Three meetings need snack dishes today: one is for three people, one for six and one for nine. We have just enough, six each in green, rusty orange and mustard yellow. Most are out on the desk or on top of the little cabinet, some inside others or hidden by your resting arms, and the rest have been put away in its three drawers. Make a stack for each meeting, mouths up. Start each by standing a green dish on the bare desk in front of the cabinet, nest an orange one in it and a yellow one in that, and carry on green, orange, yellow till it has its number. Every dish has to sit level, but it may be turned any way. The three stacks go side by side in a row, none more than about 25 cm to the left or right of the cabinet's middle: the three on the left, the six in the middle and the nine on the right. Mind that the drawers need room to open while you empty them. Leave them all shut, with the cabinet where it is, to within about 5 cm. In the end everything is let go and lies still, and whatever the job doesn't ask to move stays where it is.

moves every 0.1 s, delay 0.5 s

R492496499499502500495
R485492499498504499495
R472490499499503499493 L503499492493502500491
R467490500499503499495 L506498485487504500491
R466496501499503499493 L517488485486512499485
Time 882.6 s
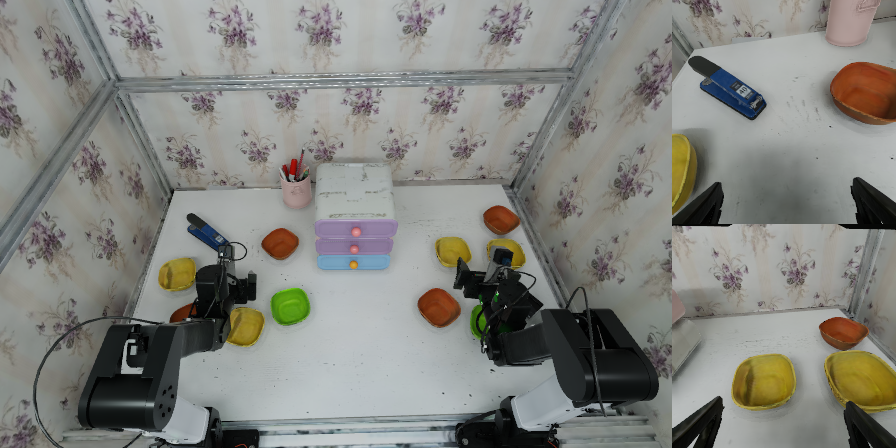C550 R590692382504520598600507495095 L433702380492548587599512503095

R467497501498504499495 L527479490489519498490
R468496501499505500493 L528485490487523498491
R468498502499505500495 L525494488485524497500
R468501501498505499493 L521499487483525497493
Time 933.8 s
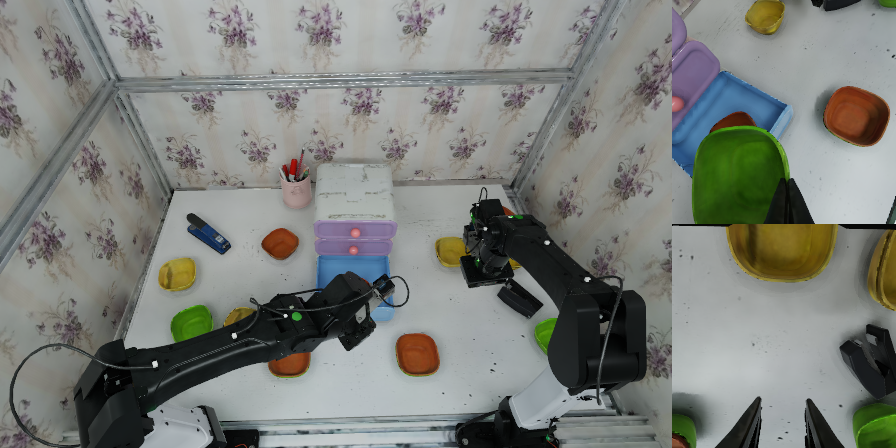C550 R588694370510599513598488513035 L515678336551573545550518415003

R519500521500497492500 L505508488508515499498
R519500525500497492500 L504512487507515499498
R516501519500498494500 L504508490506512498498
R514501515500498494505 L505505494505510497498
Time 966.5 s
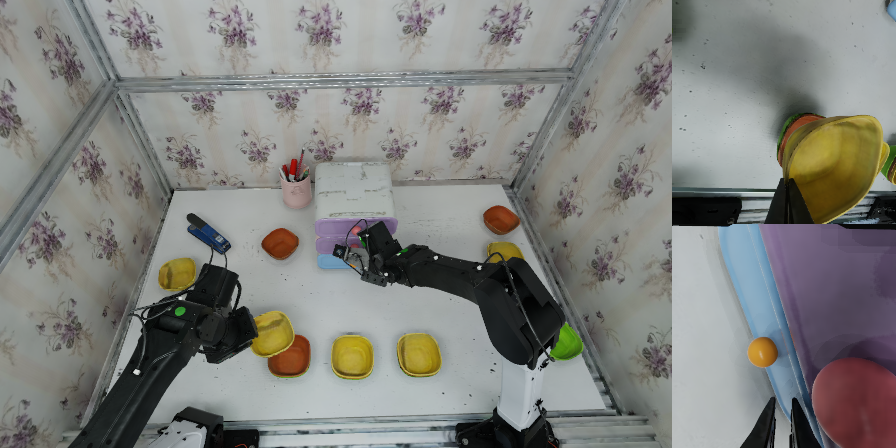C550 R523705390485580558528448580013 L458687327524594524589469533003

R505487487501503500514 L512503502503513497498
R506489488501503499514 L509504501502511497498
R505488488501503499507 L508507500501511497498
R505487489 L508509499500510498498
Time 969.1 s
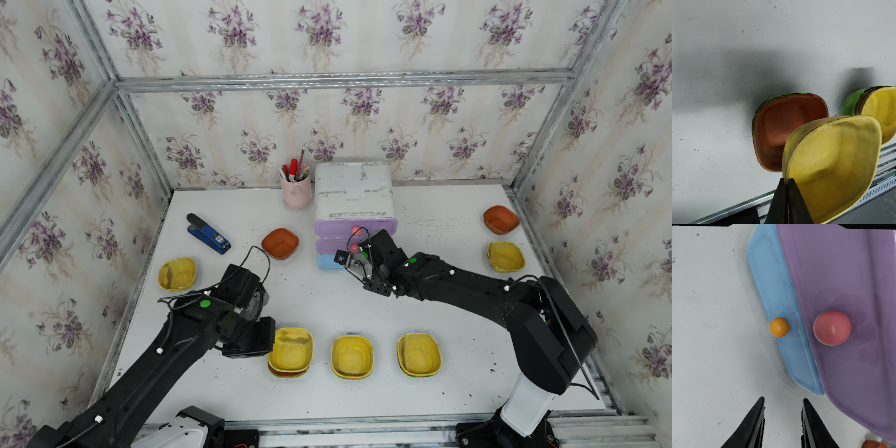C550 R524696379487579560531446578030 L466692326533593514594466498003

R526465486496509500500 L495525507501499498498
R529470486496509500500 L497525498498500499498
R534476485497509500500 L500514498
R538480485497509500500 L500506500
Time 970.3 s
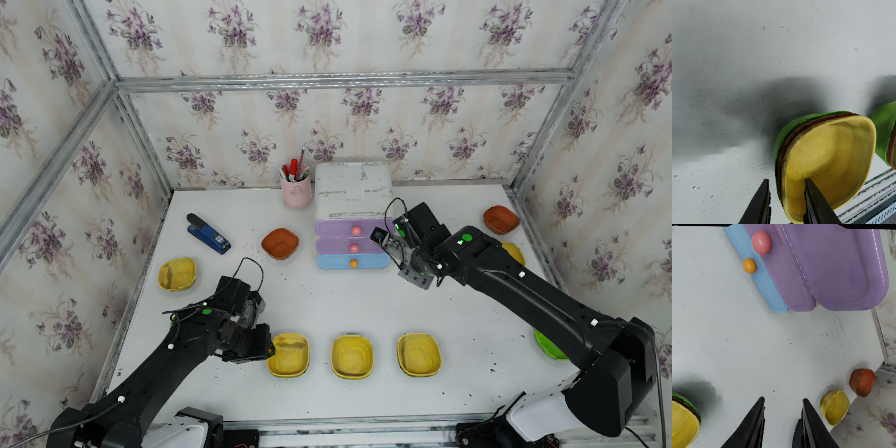C550 R547670367500585553548453574030 L463705329537591515593462499026

R536505476493502500500 L507460518521493507500
R535505475493501500500 L515468523522491508500
R534504476493500500500 L519477533522489508506
R532505476493500500500 L521479542525487506506
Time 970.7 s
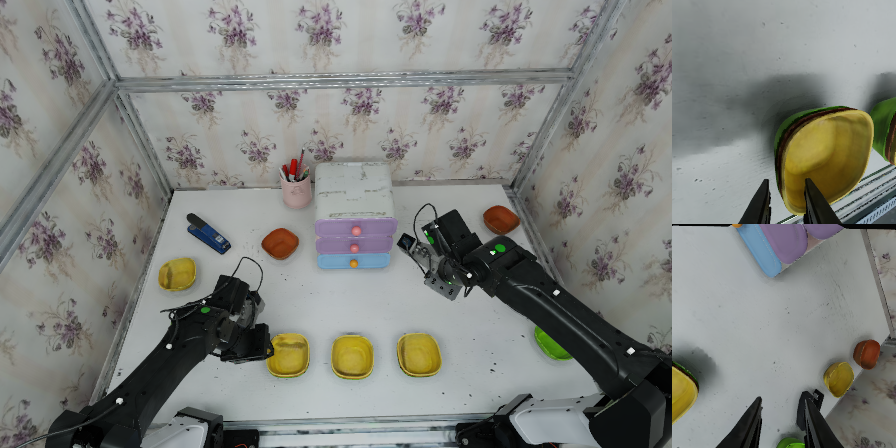C550 R560670360505586551554455571034 L462701329537591517593463499026

R532505477493499500500 L522479547526486505505
R531505477493499500500 L525479548526486504500
R531505479494499500500 L526479549527486503500
R530506480495498501500 L527477551528486502500
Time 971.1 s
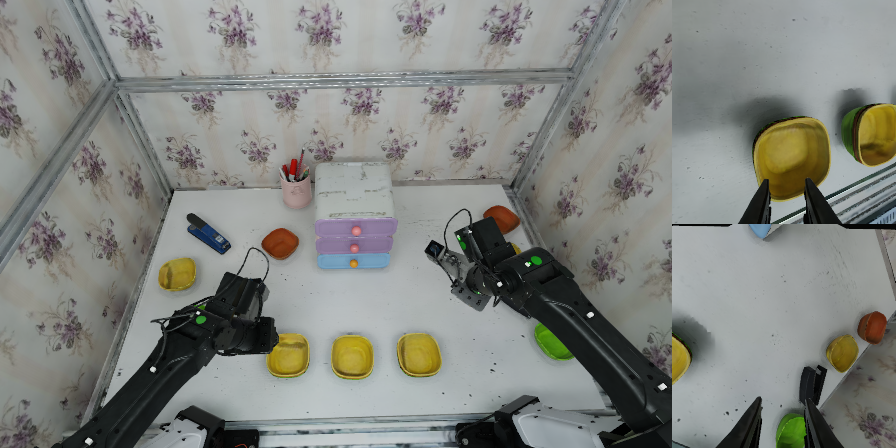C550 R573669353508588548558457569034 L468692332532589534595470489029

R531509481495499501500 L527476551528487501500
R531510483496501501500 L528475550528488500500
R530514483496502501500 L529473550529488500500
R530517484496503501500 L530471550529488500500
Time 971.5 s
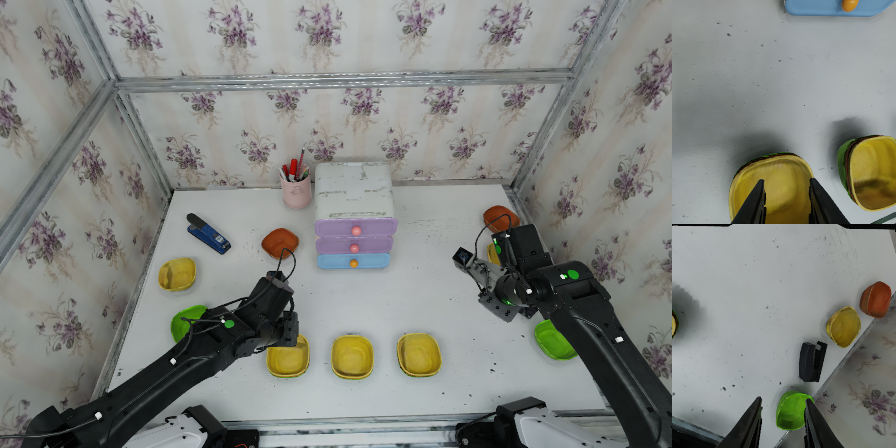C550 R586669347511589545562459567034 L477692341523583550597480488033

R529521485496503501500 L531468550530488499505
R528522488497503501500 L530466550531488499505
R525525491498502501505 L529470545529490500500
R524526493499502501505 L529475541526491501500
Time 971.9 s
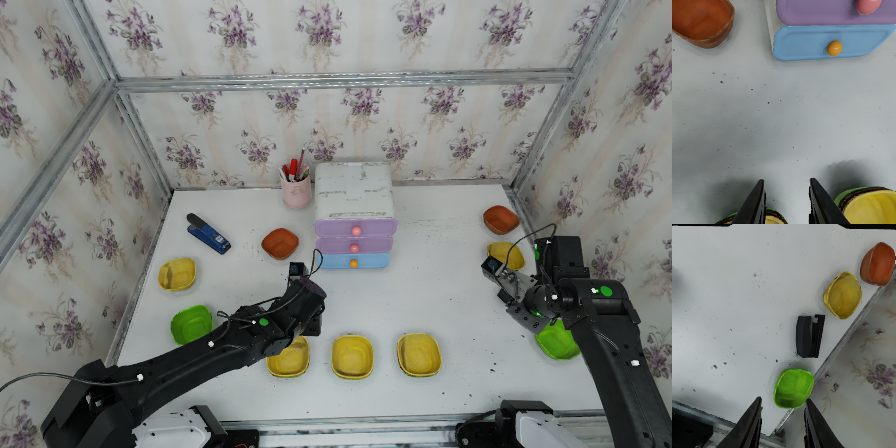C550 R599671341515590542568460562034 L486692351515573567599489490033

R514518499 L519476530520492500500
R511517501500499501500 L517478527517493500500
R509516502501499501500 L514479524516493500500
R510520499500500502500 L516483524515494501500
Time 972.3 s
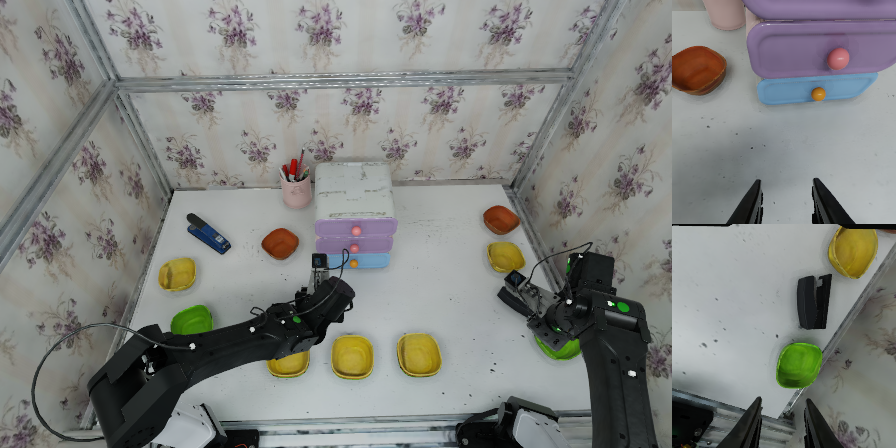C550 R610679334520592534574463556036 L496691363509557582600495493037

R508515500500500502500 L512487518512495501500
R506512502 L509486516511495500500
R504511503501498502500 L508484515510495499500
R503512502500499502500 L508485515510495499500
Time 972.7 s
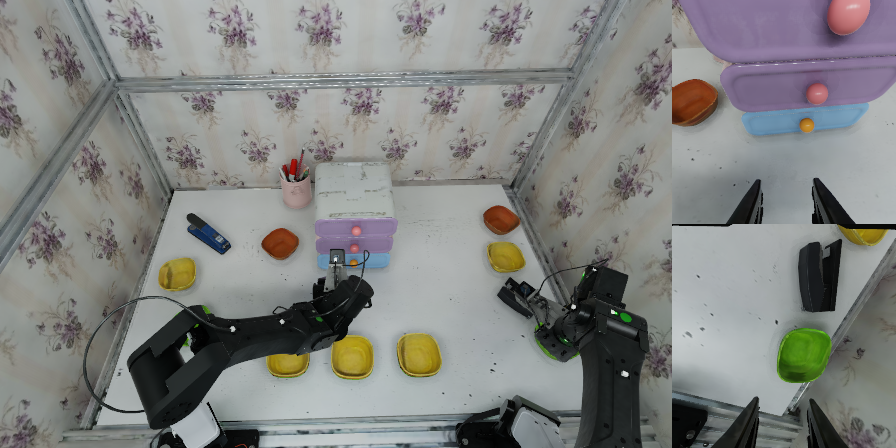C550 R615686331522593531576464553038 L503689371505546589600498496037

R502511502 L507488513509495500500
R502510502500499503500 L506489512508495500500
R502510501 L506489511507495500500
R502510502500499503500 L506488511507495499500
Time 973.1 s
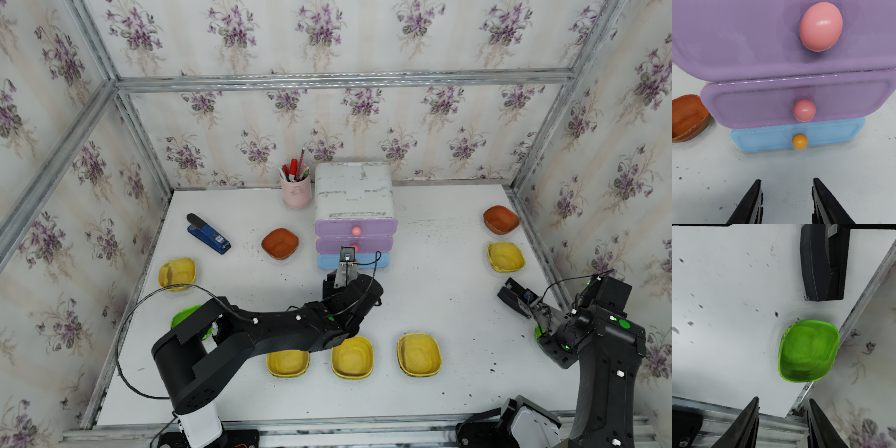C550 R618690329523593529578465552038 L507690374503540592600501496037

R501509502 L504489510507496499500
R500506503 L502490508506496499500
R499503504500498502500 L500490506505496499500
R498502504500498502500 L499490505505496499500
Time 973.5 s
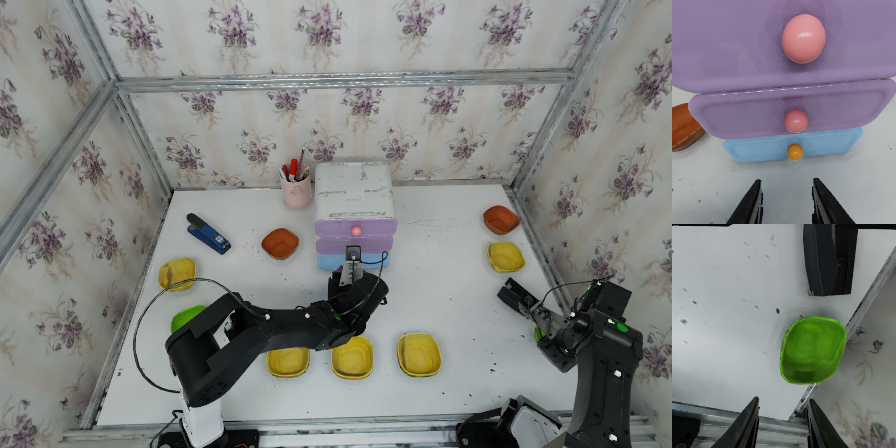C550 R619693328523593528579465551038 L509690377501536593600503497037

R498502504500498503500 L499490505504496499500
R498502503 L499490505504496499500
R498501503 L500492504503497499500
R498500503 L499495503502498499500
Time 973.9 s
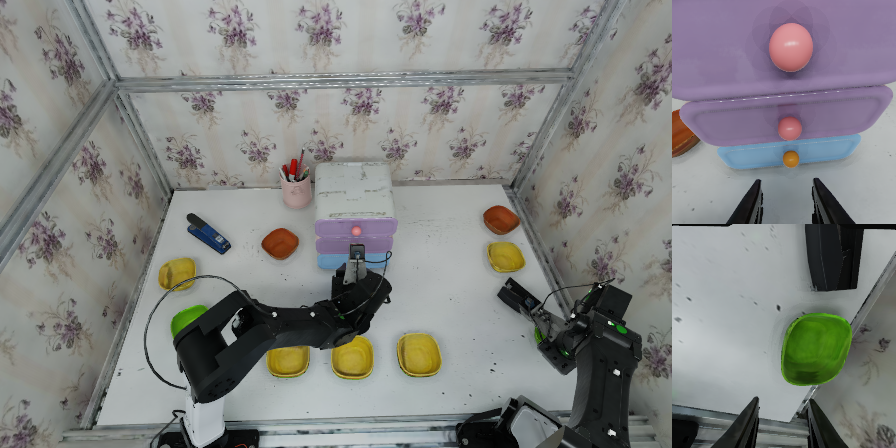C550 R620695328523593528579466551038 L510690378501534594600504498037

R499499502 L499498501
R500498501
hold
hold
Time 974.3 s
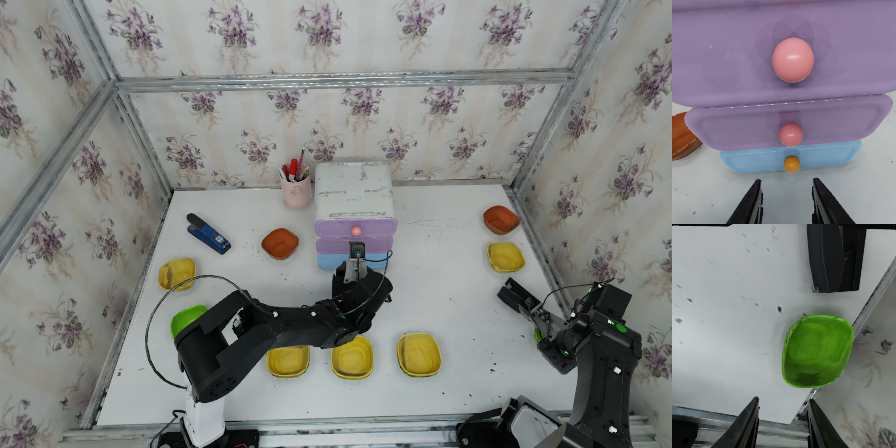C550 R619696328521594527579468552038 L510688379499531595600503500037

hold
hold
hold
hold
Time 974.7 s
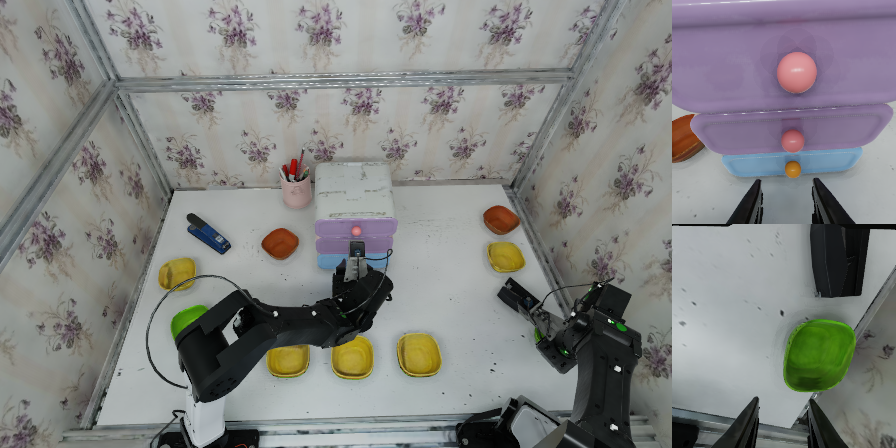C550 R619696329520594528579468552038 L510687379498530595600503502037

hold
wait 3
L504506514
L507512527
L506512537
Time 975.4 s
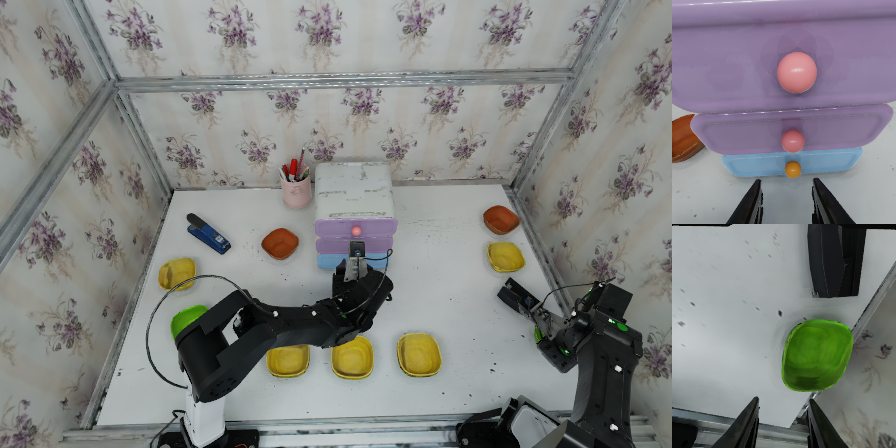C550 R619695329520594528579467552038 L510687379498530595600503502037

L501509540500500500500
L500500526
L503495513
L504496502
L505497500
L506497500501502499462
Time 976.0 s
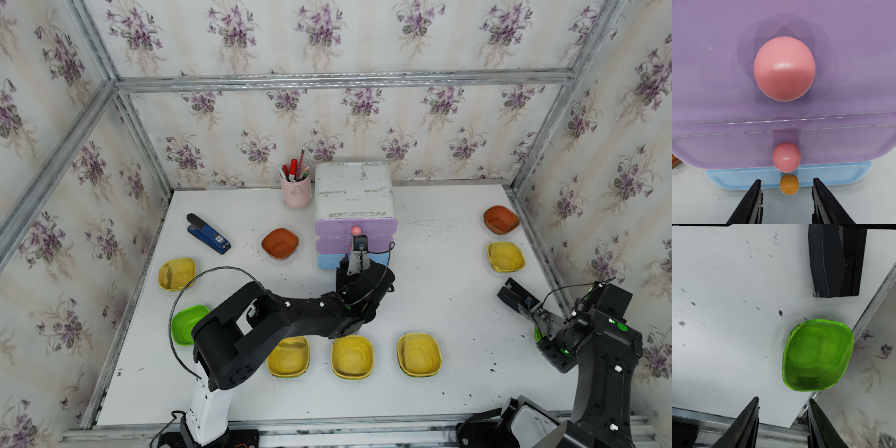C550 R619695329520594528579468552038 L511692388496531595600504503037

L505497501501502499462
L501494502502499497477
L498492503503497496477
L497498490502497497477
